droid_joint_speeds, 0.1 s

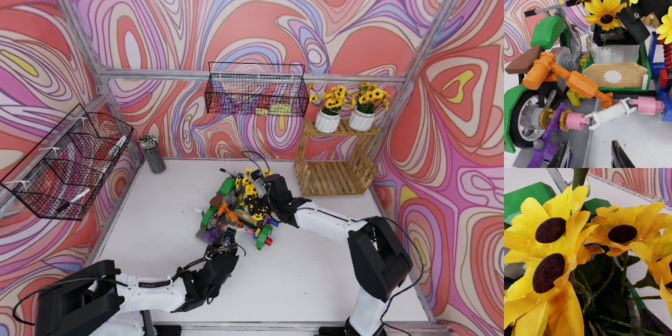R joints 35 105 71 -3 0 0, 425 -13 130, 65 45 -61, 57 -82 0, 84. L joints -62 81 22 32 -47 -6, 265 82 107, 93 -17 -31, -25 -94 -24, 33. Camera -90 15 818, 70 -1 -72, 0 -100 2

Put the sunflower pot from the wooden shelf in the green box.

[0.03, 0.00, 0.02, -0.07, 0.06, -0.03, 0.00, 0.00, 0.00, 0.00, 0.00, 0.00, 0.00, 0.66]
